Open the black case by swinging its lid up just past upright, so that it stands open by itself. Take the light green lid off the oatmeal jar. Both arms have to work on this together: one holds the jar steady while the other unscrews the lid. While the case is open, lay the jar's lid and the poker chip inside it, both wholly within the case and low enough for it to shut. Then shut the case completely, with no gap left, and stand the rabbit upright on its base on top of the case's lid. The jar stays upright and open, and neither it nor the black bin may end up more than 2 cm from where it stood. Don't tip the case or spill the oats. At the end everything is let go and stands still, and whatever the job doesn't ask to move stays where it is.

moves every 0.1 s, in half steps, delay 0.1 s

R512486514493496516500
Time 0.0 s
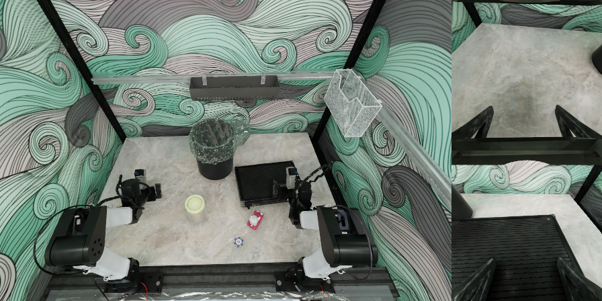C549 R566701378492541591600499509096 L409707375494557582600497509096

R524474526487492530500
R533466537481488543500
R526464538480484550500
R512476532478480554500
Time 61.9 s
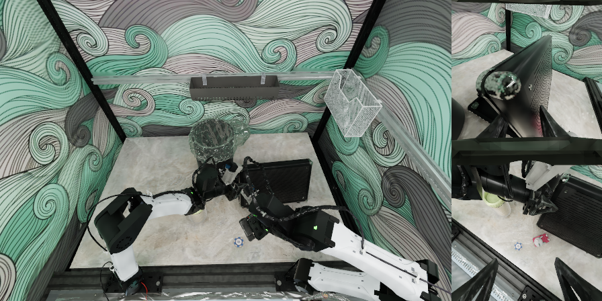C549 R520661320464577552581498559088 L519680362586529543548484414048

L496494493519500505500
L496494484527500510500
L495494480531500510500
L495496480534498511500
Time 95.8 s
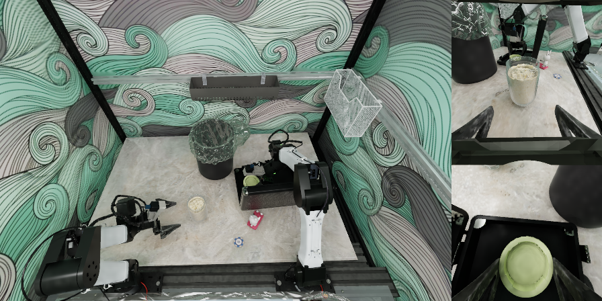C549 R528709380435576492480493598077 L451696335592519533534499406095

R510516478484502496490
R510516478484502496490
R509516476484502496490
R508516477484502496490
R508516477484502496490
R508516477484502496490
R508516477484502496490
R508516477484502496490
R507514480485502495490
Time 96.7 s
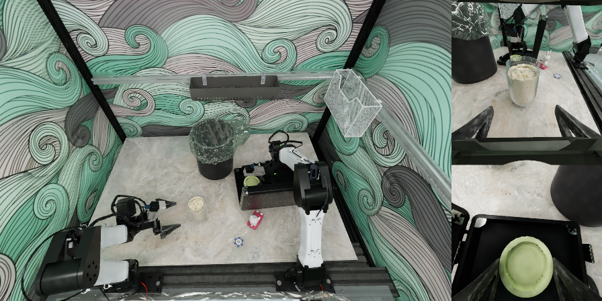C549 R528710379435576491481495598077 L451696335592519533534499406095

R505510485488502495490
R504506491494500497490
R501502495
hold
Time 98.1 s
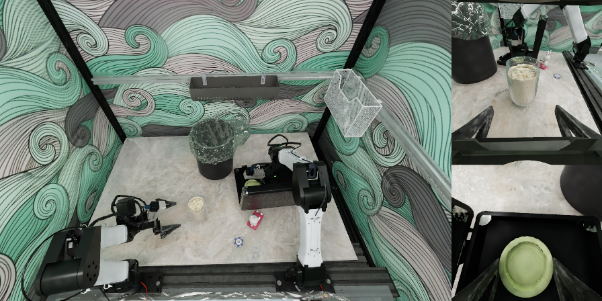C549 R529713376437576486481502598084 L451696335592519533534499406095

R500502504
R499500505
R499500505
R499500505
R499500505
R500500504
R500500504
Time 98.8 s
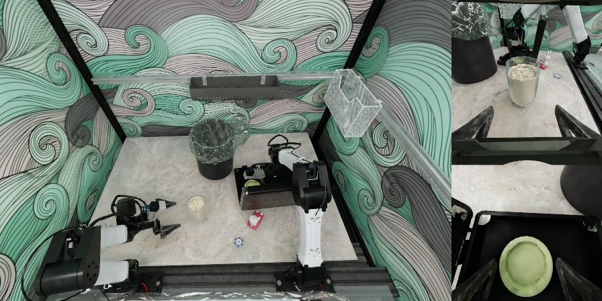C549 R529714376437576486481501598091 L451696335592519533534499406095

R499498503
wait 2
R499498503
R499498503
R499496503
R500496504
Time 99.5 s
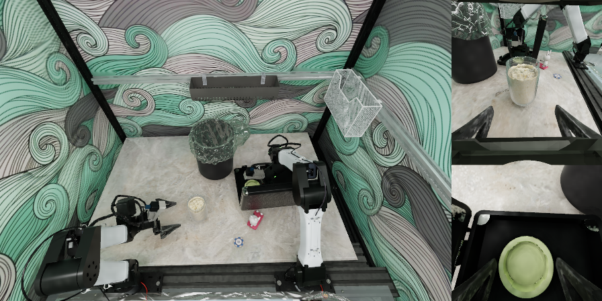C549 R529714376437577487481502598091 L451696335592519533534499406095

R500496504
R499496503
R500496504
R499496503
R499494503
R499496503
R499496503
R499496503
R499494503
R499496503
R499496503
R499496503
R499496503
R499496503
R499462503
R499430503
R491394501503500498500
R482366501508502498500
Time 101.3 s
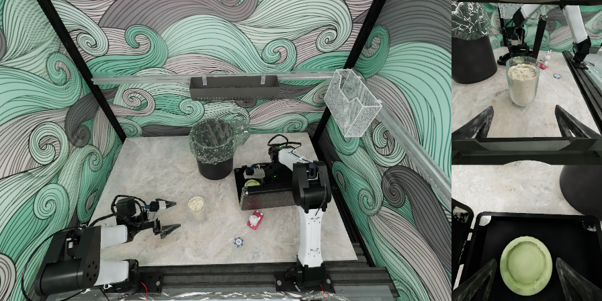C549 R529710377437576486482502598091 L451696335592519533534499406095

R466346492510504494500
R451342482511506491500
R433350472509506488500
R426360464508506486500
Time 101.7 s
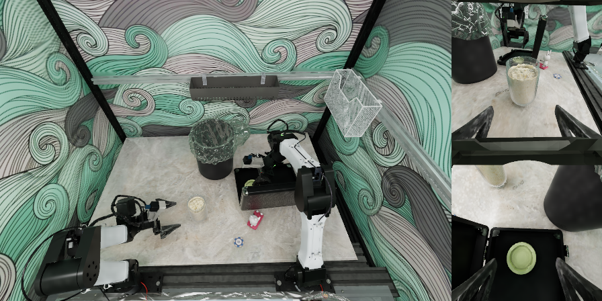C549 R524691378438578493483496599091 L451696335592519533534499406095

R424372456508506482500
R423380450509508479500
R432404442509508479500
R442424439509506479500
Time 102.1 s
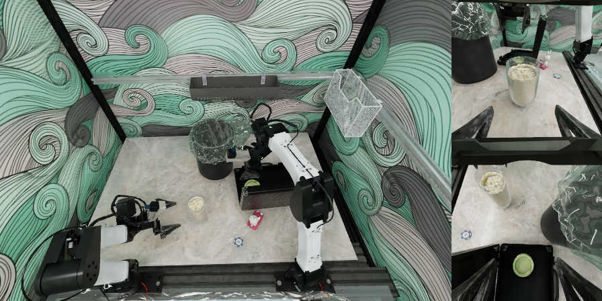C549 R510673372444583497482491598091 L451696335592519533534499406095

R452440440509506479500
R472456463507508484500
R474466459510506485486
R474472450512504484486
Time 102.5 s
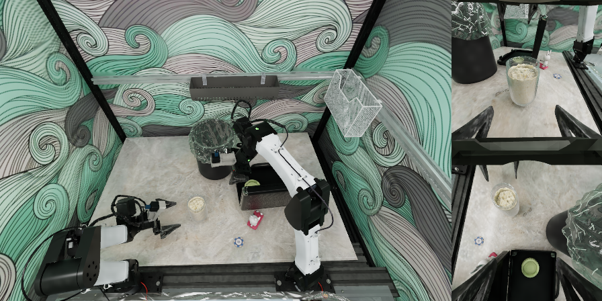C549 R500667363453588497481493598089 L451696335592519533534499406095

R473480437513502483477
R469490426513498483484
R479508427513498483491
R486520436514500485500
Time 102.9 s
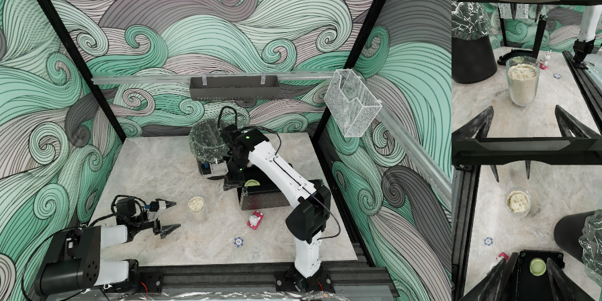C549 R496667351462592498478493597063 L451696335592519533534499406095

R489528441514500485500
R490512467516500491500
R493514472517500493500
R501522469516500496500
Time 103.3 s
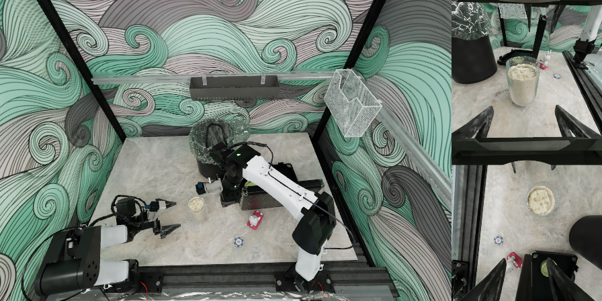C549 R494675339472596498474495597063 L451696335592519533534499406095

R508534454514498492500
R500518468514498497500
R500520472515498498500
R506528474514498497500
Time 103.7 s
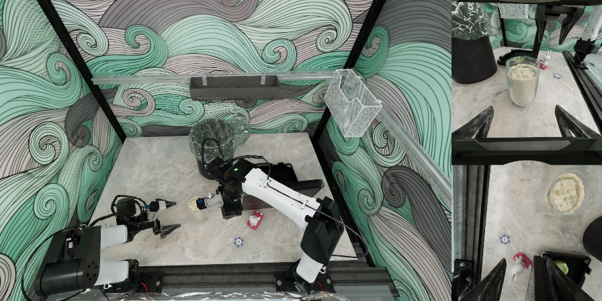C549 R497682331479598498472496596063 L451696335592519533534499406095

R515540462512496493500
R506524474512496497500
R510524478511498498500
R519528480511498498500
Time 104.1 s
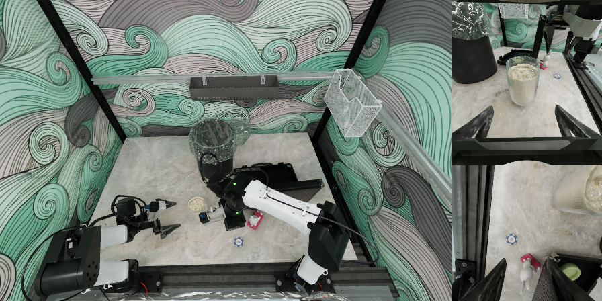C549 R501690323486599498470498595063 L451696335592519533534499406095

R528538472509496495500
R519528477508496498500
R514520488507496500500
R513512495508498502500
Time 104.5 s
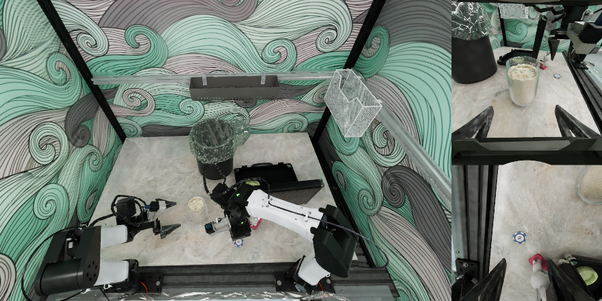C549 R507698318491600496469501595063 L451696335592519533534499406095

R516512496507498500500
R516508496507498500500
R512506500507496500500
R508502502507496500500
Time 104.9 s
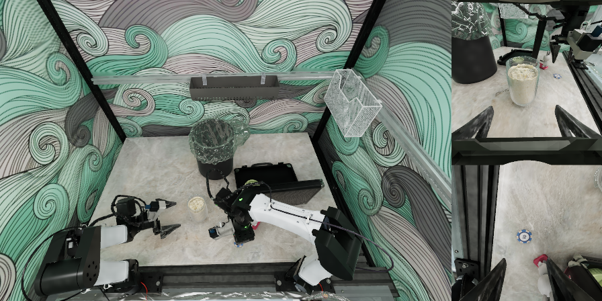C549 R511701316494600495469503595063 L451696335592519533534499406095

R506502503507496500500
R505500501507496500500
R507502500505496501500
R508500502505496501500
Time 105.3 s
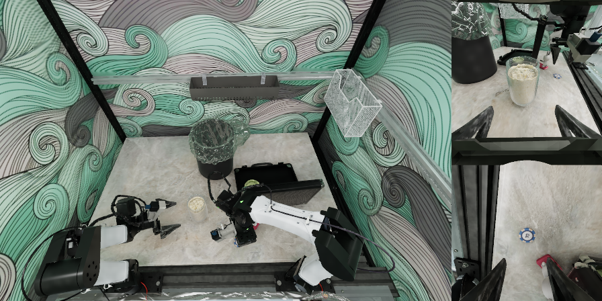C549 R513703315495600495470504595063 L451696335592519533534499406095

R505498504506496503500
R500494504506494503500
R497492506507494505500
R495490507507496505500
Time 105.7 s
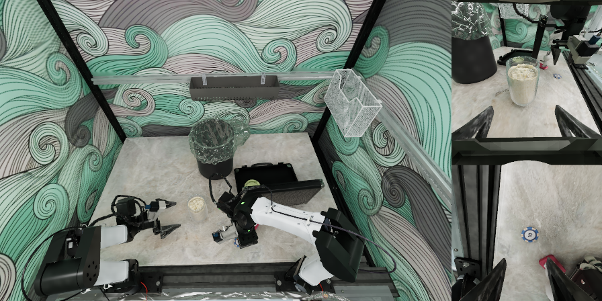C549 R514704314496600494469504595063 L451696335592519533534499406095

R495490507507496505500
R495490507506496503500
R495490507506496503500
R497490506506496503500
R495490507506496503500
R495492507506496503500
R495490507506496503500
R495490507506496503500
R495490507506496503500
R495490507507496505500
R495490507507496505500
R495492507506496503500
R497494506505496501500
R497496506505496501500
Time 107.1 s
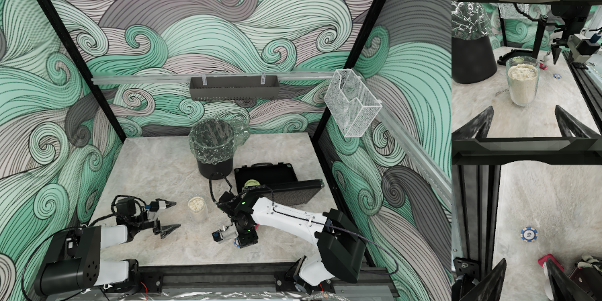C549 R514703314495600495469503595063 L451696335592519533534499406095

R496496505505496501500
R496496505505496501500
R498496504505496501500
R499496505
R499496505
R499496505
R498496504
R498494504
R498496504
R498496504
R498496504
R497500502
R497506502
R494512501
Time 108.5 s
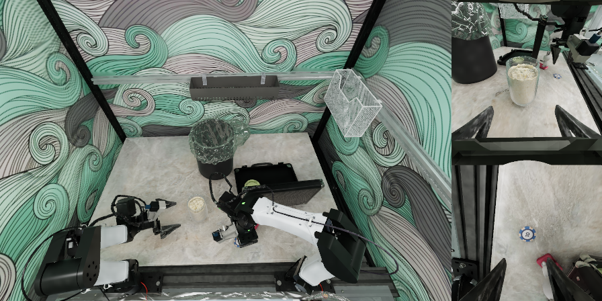C549 R513704315495600497469502595063 L451696335592519533534499406095

R494516501
R493518500
R493520500
R492524498
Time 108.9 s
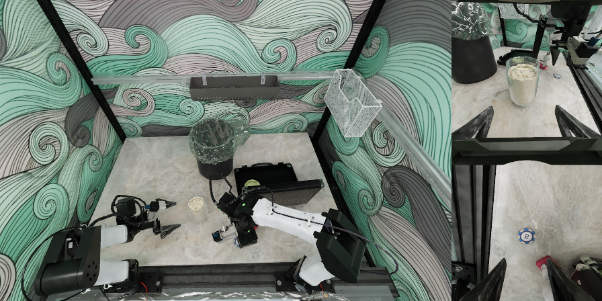C549 R513705315494600498468500595063 L451696335592519533534499406095

R491524501
R493524500
R493524500
R493524500
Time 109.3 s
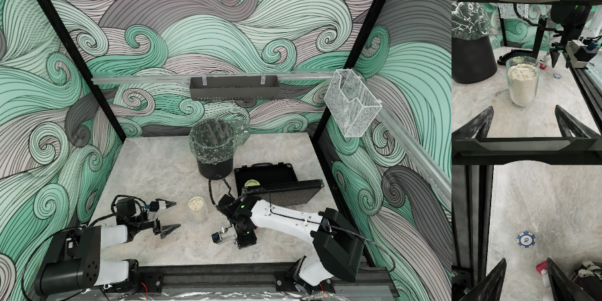C549 R512708315494600498468500595063 L451696335592519533534499406095

R493526500
R495528499
R495526499
R495526499
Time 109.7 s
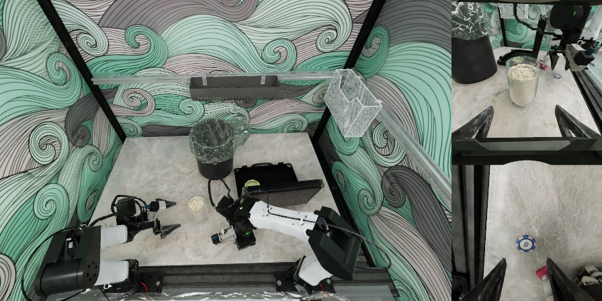C549 R512710315494600498467500594063 L451696335592519533534499406095

R493526500
R495524499
R495524499
R496526498
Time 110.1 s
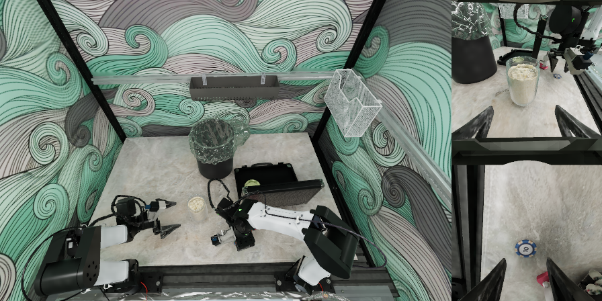C549 R511713315494600498467500594063 L451696335592519533534499406095

R496528498
R496528498
R497526499
R497526499
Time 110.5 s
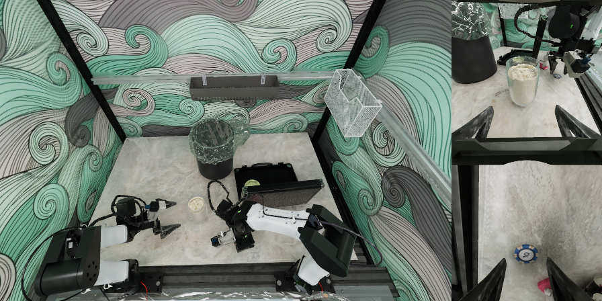C549 R511716315494600498467500594063 L451696335592519533534499406095

R497526499
R497528499
R497528499
R499528498
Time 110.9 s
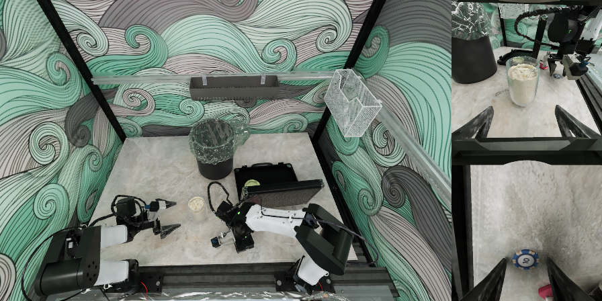C549 R511718315494600498467500594063 L451696335592519533534499406095

R500500500500500500500
hold
R500498500
hold
R500500500500500500460
R500500500500500500460
R499500498500500500460
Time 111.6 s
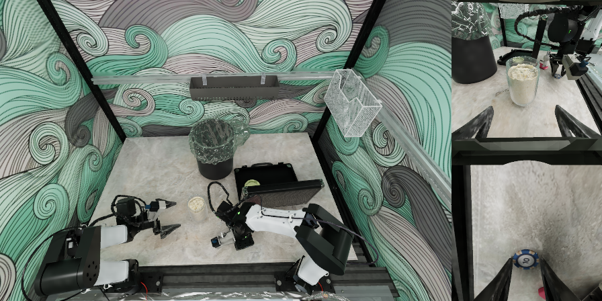C549 R511718315494600498467500594041 L451696335592519533534499406095

R499500498500500500463
R499500498500500500463
R500500500500500500463
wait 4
R498468501
R497436502
R475406528503500501490
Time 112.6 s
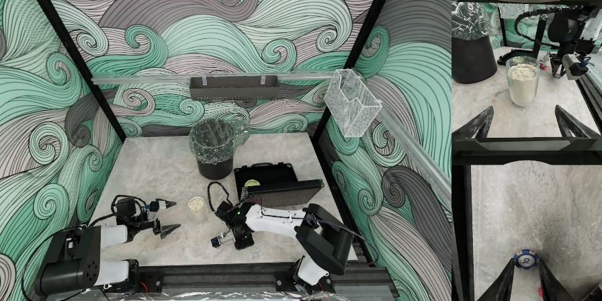C549 R511717315494600498467500594038 L451696335592519533534499406095

R455392554506500499490
R444400576507498496490
R450418586507498492490
R463434593505496488490
